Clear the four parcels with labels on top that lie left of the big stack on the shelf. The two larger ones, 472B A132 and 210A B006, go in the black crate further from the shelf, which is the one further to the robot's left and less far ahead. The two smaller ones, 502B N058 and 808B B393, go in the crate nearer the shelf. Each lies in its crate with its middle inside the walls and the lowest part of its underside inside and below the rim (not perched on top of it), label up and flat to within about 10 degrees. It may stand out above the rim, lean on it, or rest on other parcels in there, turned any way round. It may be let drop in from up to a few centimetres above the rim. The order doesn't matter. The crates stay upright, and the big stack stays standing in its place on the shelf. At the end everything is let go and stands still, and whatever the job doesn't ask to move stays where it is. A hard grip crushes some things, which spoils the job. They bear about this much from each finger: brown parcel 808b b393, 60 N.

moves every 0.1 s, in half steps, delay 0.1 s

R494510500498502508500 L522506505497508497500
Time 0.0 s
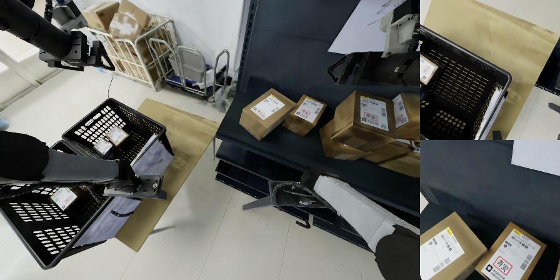C562 R595562337503558581600501496093 L417564346504587549600497498093

R488518498496504513500 L546510508494516492500
R478534497492506525500 L584520514488528486500
R470548497489508534500 L612528518484536478500
R461558496486512544500 L641532519479544473500
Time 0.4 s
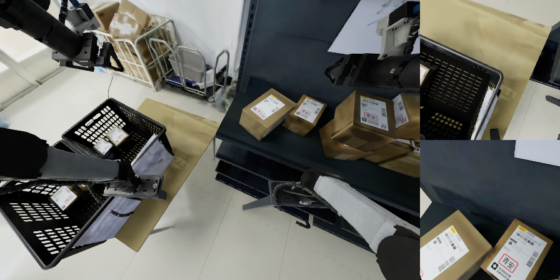C562 R594567337500561579599508494093 L428568348513589543599493485093

R456558494484514550500 L657530520478548470500
R451554495483514553500 L669526517479550468500
R449550495483516555500 L671524516479550468500
R447548494478518556500 L672524512480548469500
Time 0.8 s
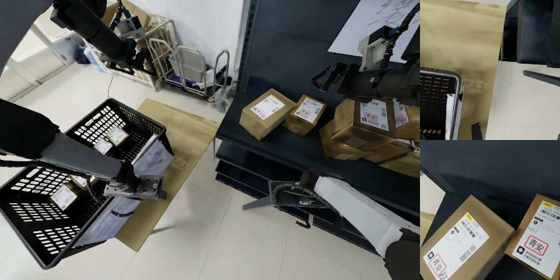C562 R588576337491567574594530485093 L453575351534591524589477460093

R447548496474518557500 L672522512483546467500
R447548496473518554495 L673526508483544467495
R447550494469518553495 L672526508485542466495
R447554490467518552495 L672530506488540465500
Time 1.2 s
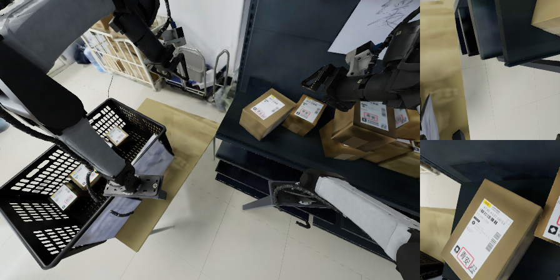C562 R581584336480571567583549473089 L480582352548588503573462443089

R447550490467518551500 L671532501489540463500
R445548487465520550500 L674530500489538461500
R443546486465520552500 L674528500492540460500
R443546486460522553500 L675528498492540458500
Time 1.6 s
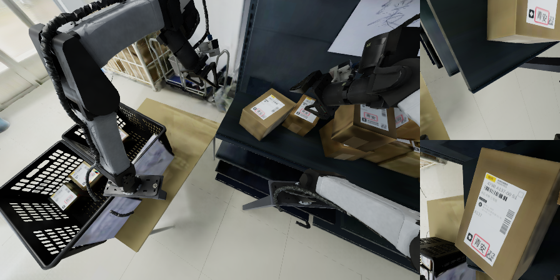C562 R573591335469575558567561457087 L506591352558580486555449434089

R444546485456524553500 L674528494495542455500
R446550485455524549500 L654536490495538456500
R448554484456524547500 L636542486496536459500
R461560484466518535500 L594544488498526468500
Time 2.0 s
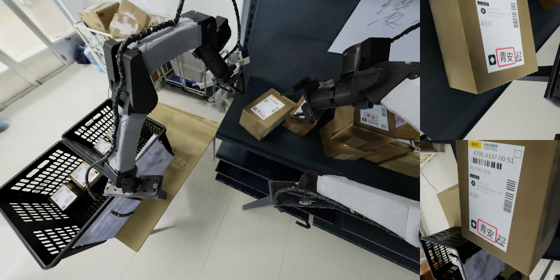C562 R566600333457578546547563437087 L531600350567569472532439428089

R472558489477514526500 L563540493498520472500
R481536494488508517500 L533518494500512479500
R485516500495504511500 L517506499501508484500
R489500503500500506500 L511502499499506489500
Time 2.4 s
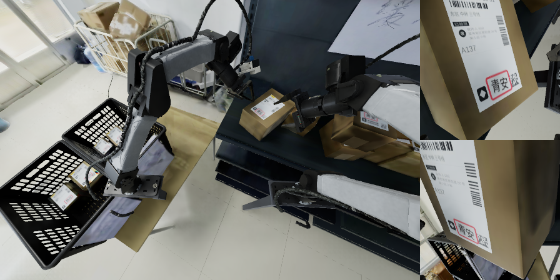C562 R563607331453578542536560429087 L538606349570564468523437426089

R490500499 L507496498499506491500
R489502495 L508494496499504491500
R489504495496498505500 L507494498499504491500
R492504493 L505496497498504493500
